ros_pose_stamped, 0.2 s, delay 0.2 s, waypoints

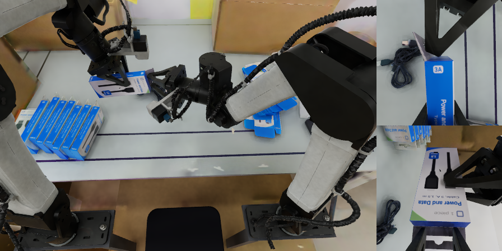R 341 63 146, 43 89 -14, 4 13 99, 31. L 341 136 154, -4 -41 -91, -100 0 4, 22. Camera -75 -8 554, 55 -4 -83, -4 -100 2
right_pose: {position: {x: 0.3412, y: 0.0629, z: 0.1458}, orientation: {x: 0.163, y: 0.737, z: 0.638, w: 0.153}}
right_gripper: {position: 0.0307}
left_pose: {position: {x: 0.3409, y: 0.1359, z: 0.1544}, orientation: {x: 0.693, y: -0.688, z: 0.135, w: 0.164}}
left_gripper: {position: 0.0220}

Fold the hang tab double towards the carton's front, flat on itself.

right_pose: {position: {x: 0.3429, y: 0.0317, z: 0.1493}, orientation: {x: 0.143, y: 0.740, z: 0.644, w: 0.130}}
right_gripper: {position: 0.0296}
left_pose: {position: {x: 0.3409, y: 0.1350, z: 0.1548}, orientation: {x: 0.693, y: -0.689, z: 0.136, w: 0.160}}
left_gripper: {position: 0.0193}
